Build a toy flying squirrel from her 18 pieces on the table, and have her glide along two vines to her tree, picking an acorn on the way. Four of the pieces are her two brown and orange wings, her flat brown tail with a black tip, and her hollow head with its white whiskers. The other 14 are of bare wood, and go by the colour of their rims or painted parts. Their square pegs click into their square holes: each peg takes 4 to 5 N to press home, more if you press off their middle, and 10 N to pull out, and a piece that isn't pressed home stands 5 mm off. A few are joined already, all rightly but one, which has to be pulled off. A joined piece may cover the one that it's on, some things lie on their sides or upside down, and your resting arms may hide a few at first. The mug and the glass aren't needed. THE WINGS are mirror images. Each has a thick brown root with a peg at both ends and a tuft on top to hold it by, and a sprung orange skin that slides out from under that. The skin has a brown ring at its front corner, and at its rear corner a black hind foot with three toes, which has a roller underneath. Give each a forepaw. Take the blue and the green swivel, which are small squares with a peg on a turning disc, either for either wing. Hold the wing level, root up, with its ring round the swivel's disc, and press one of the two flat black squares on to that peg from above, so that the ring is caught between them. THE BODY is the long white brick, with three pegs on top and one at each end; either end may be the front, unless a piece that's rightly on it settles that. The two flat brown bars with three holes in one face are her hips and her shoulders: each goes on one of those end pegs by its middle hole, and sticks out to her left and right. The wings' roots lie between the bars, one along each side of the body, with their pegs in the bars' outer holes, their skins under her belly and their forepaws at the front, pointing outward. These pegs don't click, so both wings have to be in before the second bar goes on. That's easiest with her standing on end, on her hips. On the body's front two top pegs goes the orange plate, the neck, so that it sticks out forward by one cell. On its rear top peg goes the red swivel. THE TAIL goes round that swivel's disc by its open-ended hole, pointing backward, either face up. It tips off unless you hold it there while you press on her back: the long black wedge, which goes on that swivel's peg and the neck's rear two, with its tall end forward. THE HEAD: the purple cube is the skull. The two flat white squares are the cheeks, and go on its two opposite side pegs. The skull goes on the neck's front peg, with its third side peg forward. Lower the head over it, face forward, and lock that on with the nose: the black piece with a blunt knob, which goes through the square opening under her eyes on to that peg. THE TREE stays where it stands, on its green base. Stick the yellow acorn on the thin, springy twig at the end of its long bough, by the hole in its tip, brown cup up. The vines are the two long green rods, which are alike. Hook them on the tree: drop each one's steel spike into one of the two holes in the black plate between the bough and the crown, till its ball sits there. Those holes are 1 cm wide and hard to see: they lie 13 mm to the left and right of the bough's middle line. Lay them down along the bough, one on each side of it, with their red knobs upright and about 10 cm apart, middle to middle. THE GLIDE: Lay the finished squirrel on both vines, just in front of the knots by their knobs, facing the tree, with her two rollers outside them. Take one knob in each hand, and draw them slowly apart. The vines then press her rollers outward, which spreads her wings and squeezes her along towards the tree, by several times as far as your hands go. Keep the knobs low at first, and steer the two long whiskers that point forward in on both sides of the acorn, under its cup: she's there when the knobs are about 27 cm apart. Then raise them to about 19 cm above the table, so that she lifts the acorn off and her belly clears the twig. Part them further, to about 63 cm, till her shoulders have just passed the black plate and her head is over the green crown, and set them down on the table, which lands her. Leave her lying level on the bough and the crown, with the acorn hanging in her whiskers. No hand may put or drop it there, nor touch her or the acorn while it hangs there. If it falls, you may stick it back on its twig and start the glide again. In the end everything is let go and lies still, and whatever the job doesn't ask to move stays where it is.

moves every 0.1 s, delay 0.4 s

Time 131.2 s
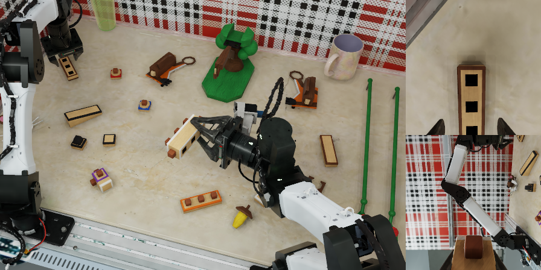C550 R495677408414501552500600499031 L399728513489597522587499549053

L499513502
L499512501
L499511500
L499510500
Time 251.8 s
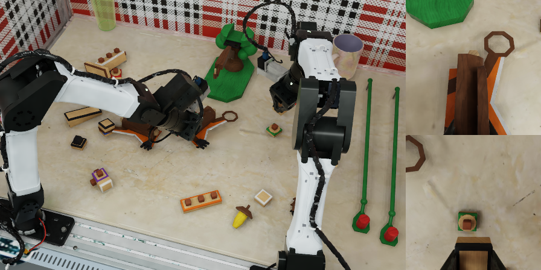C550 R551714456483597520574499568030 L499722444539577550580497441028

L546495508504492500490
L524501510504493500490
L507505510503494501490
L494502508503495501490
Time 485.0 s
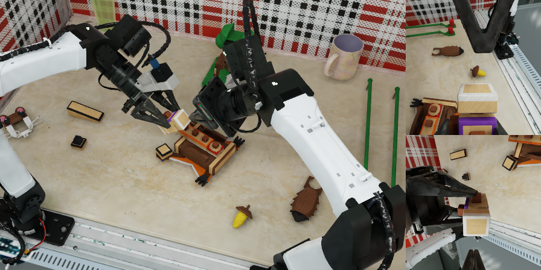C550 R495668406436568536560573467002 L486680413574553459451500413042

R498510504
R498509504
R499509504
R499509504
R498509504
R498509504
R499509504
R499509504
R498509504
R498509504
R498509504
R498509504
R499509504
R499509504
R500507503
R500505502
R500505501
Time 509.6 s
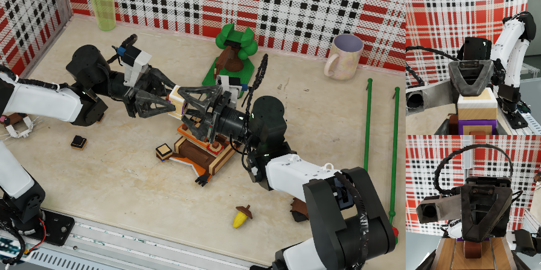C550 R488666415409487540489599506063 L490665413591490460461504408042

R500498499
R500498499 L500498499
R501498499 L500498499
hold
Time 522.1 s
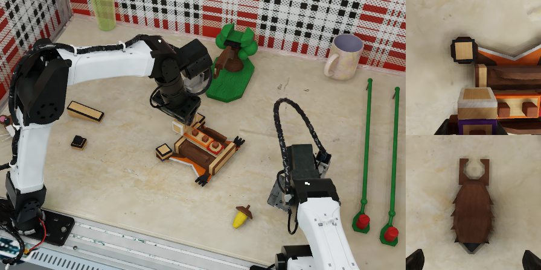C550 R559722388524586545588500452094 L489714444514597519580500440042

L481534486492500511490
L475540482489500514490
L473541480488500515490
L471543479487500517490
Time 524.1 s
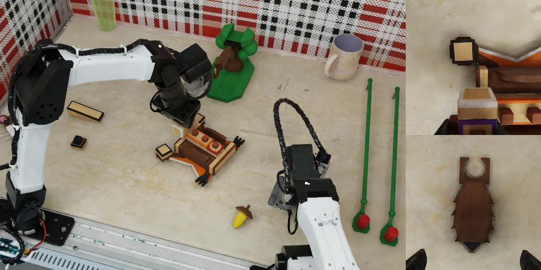C550 R559722388524586544588500453086 L489717444514597520580500440047

hold
L500494498
L499488497
L496473496499499500500
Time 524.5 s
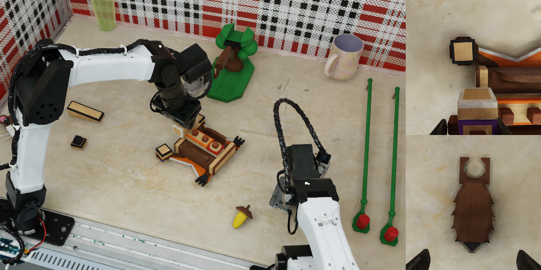C550 R559722388524586544588500453082 L489717444514597520580500440049

L493459495
L479449501496487498500
L462447505493477497500
L443461511488464497500
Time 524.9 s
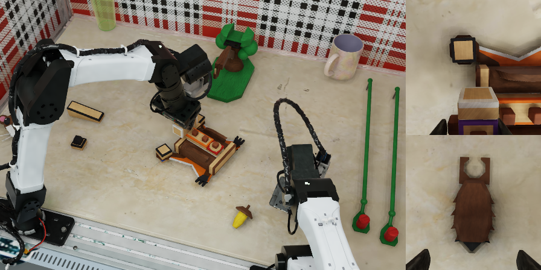C550 R559722388524586544588500453082 L489717444513597519580501440049

L430477516486455496500
L426493516484450496500
L427505512482448495500
L430509511482447494500
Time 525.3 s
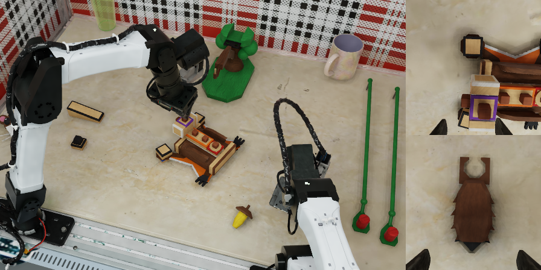C550 R559722388524586544588500453082 L485707445512598517587498451049

L433508512483447493500
L435505513484447493500
L436504513485447492500
L437506512484447492500
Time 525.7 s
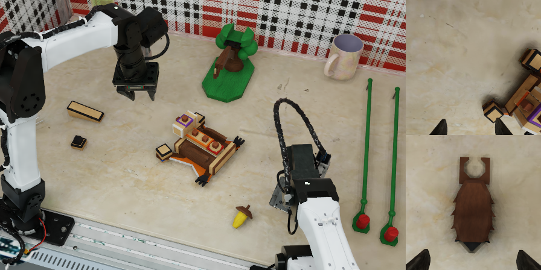C550 R559722388524586544588500453082 L461706454508599508600491501049

L437509511483447492500
L444513510483450492500
L451517508482454492500
L472520503487467493500
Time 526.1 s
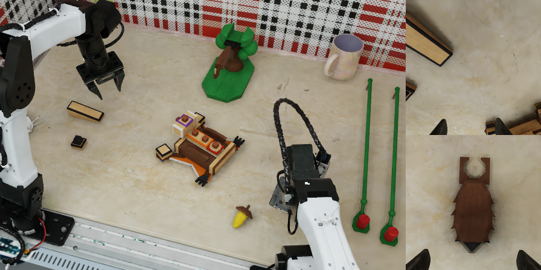C550 R559722388524586544588500453082 L438710463513599500582490556049

L490520499491479494500
L503515497495489496500
L508514494496495496500
L506510494497497497500
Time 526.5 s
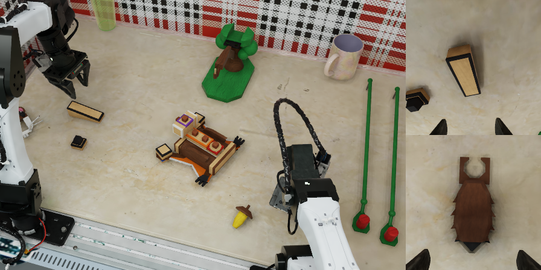C550 R559722388524586544588500453082 L417715469520598495542496591049

L506505494497499498500
L505502494497499498500
L505501493497500498500
L504500493497500498500
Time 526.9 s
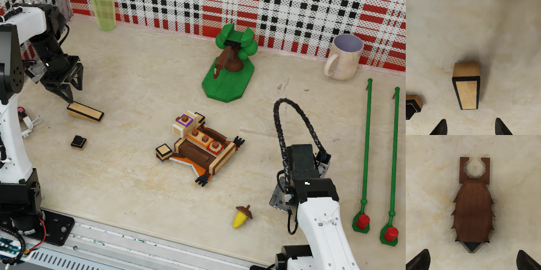C550 R559722388524586544588500453082 L415720470524597495530498595049

L504500492497500498500
L504500492497500498500
L504501492497500499500
L504501491496500499500
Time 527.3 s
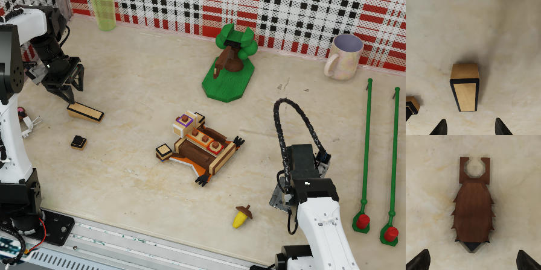C550 R559722388524586544588500453082 L416721470524597495529497596049

L503500491496500499500
L503500491496500499500
L503500491496500499500
L503500491496500499500
L503500491496500499500
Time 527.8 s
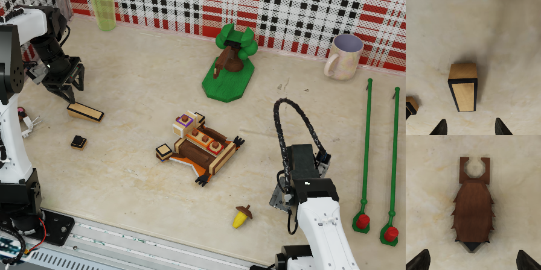C550 R559722388524586544588500453082 L416721470524597496529497596049

L503500491496500499500
L502500491496500499500
L502500492497500499500
L501501494
L501501495
L501500496
L501499497
L501499497
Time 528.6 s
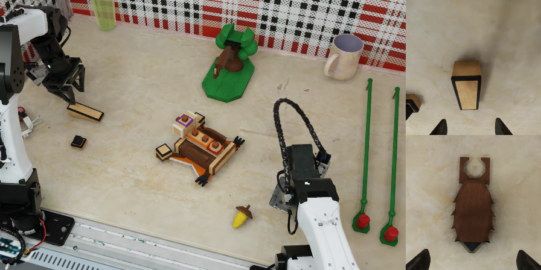C550 R559722388524586544588500453082 L416721469525597494529498596049

L501499497
L501499497
L501499497
R501503502 L502503497499500499505
R502506504 L503507497499500500505
R504514508500501500500 L505515497500499501500
R505520512 L507521499
R504518512 L505518502
R503513514 L503516506503499502500
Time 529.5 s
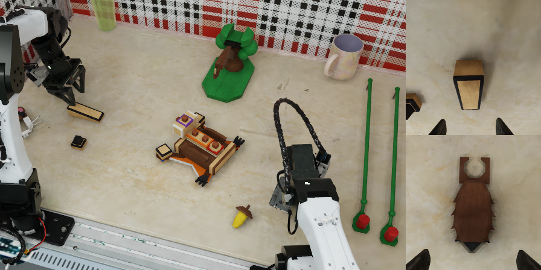C550 R559722388524587544588500452082 L417722468525597493529500596052

R502509516505499500500 L502514508504499502500
R502510514504499499500 L502516506503500502500
R502509510503498499500 L501513504
R502507509503498499500 L500512505
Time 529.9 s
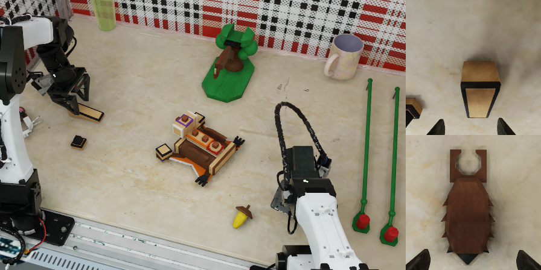C550 R560728389525588540586499450082 L419727466525596491529502596053

R503506509503498499500 L499511505
R502507509503498500500 L499512505
R502507508 L499511504
R502507507 L499510504
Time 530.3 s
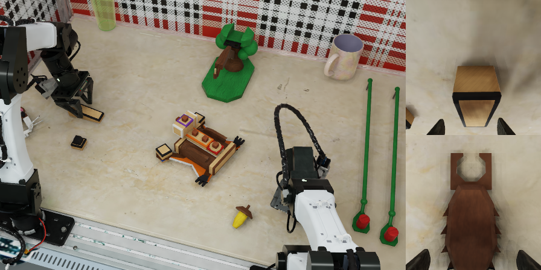C550 R561731391525588541586499450082 L420730466525597492529501596053

R501505507 L499509504
R501503506 L499507504
R500502504 L498505503
R500502503 L498504503
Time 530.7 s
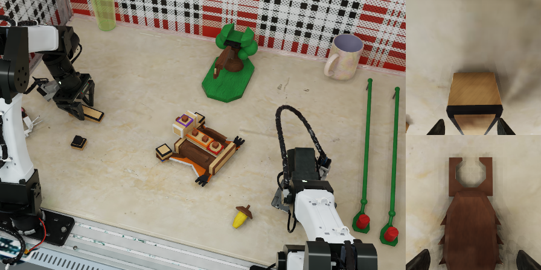C550 R562733393525587542586500449082 L421733466525597492529500596053

R500502501 L497503503
R500502501 L498503503
R500502501 L497503503
R500502501 L497503503
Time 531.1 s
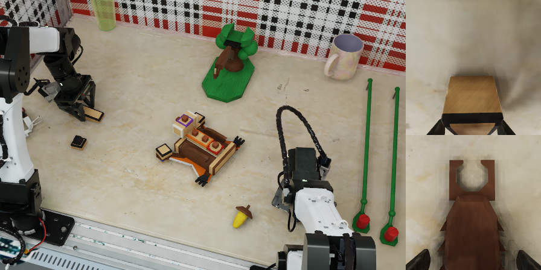C550 R562734394525587542586500450082 L421734467525597493529500596053

R500502501 L497503503
R500502501 L498503503
R500502501 L497503503
L498503502
L498502502
L498502502
L498502501
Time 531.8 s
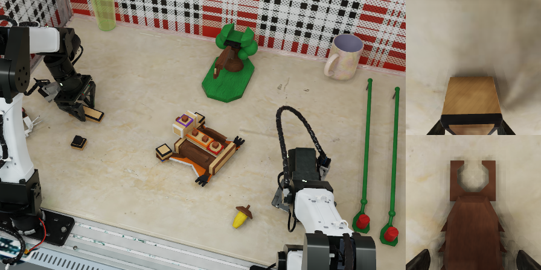C550 R562734394524587543587500450082 L421734467525597493529500596053

L498502501
L498502501
L498502501
L498502501
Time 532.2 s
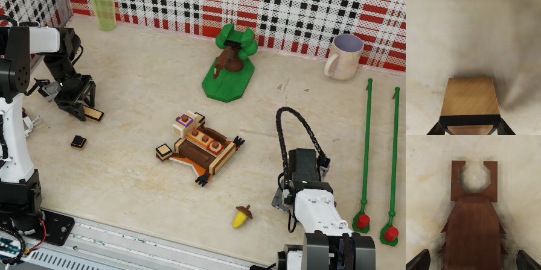C550 R562734394524587544587500451082 L421734467525597493529500596053

L498502501
L499502501
hold
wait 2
R500500499499500500460 L500500500500500500460
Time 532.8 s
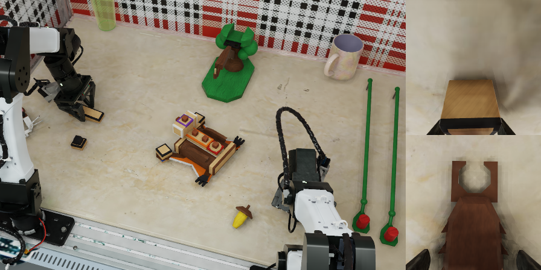C550 R562734394524587544587500451082 L421734467524597493529499596053

R500500499499501500460 L500500500500500500460
R500500500500500500460 L500500500500500500465
R500500499500500500460 L500500500500500500470
R500500499499500500460 L500500500500500500470
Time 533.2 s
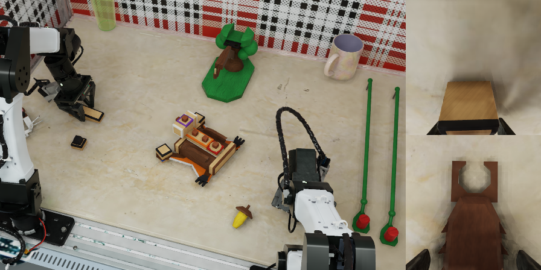C550 R562734394524587544587500451073 L421735467523597494529499596044

R500500499500500500460 L500500500500500500470
hold
hold
R500493500 L500492500
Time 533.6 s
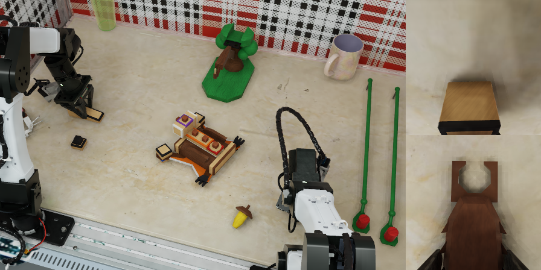C550 R562734394524587544587500451060 L421735467523597494529499596031

R500485500 L500485500
R500478500 L500478499
R500472502 L500470500
R500478502 L500473502
R500487500 L500477503
R500494498 L500481502
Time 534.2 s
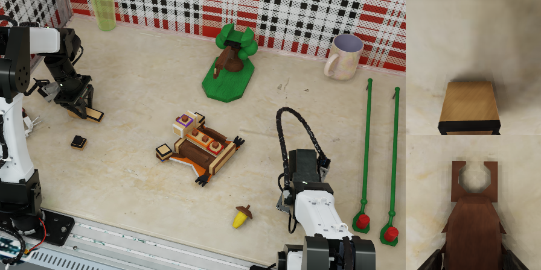C550 R562733394524587543587500451060 L421734467523597493529500596031

R500495499 L500483502
R500493502 L500483504503500499490
R500493503 L501483504504500499490
R500492504 L501483505504500499490
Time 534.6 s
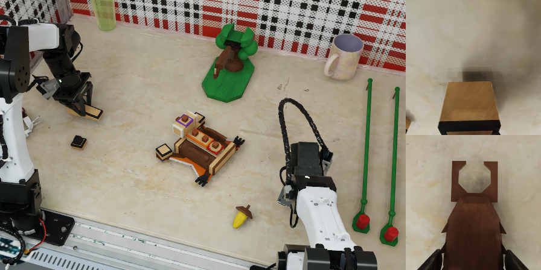C550 R562728394524586544587500451060 L420732466523597491529502596031

R500492504 L501484505504500499490
R500492504 L501484505504500499490
R500492504 L501484505504500499490
R500492504 L501484505504500499490
